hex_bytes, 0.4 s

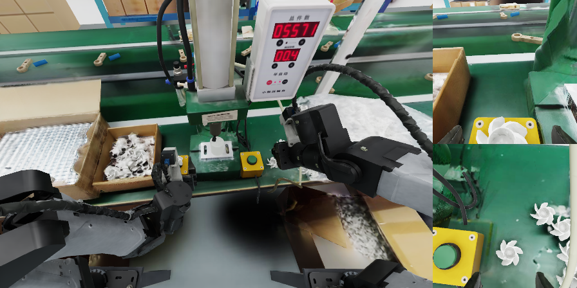R 185 431 273, -11 79 61, 98 -1 19, 46. L -124 470 261, -8 22 97, 100 3 8, 74. Camera 545, -1 82 57, 100 1 0

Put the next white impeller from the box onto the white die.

8008008008008008007FD79B82F80D7E97BC84B335
